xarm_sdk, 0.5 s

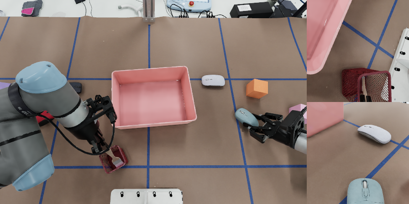R 385 -444 18, 55 48 -68, 66 -75 1, 56. L 268 139 125, -40 -24 -89, -79 -41 46, 6. Camera 228 -18 684, 34 -1 -94, -1 -100 1
right.set_servo_cartesian([385.5, -443.5, 18.3, 179.1, -47.0, 42.1])
right.set_gripper_position(545)
left.set_servo_cartesian([267.7, 139.1, 124.9, 152.4, -1.3, -62.0])
left.set_gripper_position(59)

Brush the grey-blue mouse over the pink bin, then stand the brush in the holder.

right.set_servo_cartesian([385.4, -442.7, 28.9, 179.1, -47.0, 41.8])
right.set_gripper_position(718)
left.set_servo_cartesian([273.0, 141.9, 135.2, 152.4, -1.3, -61.7])
left.set_gripper_position(319)
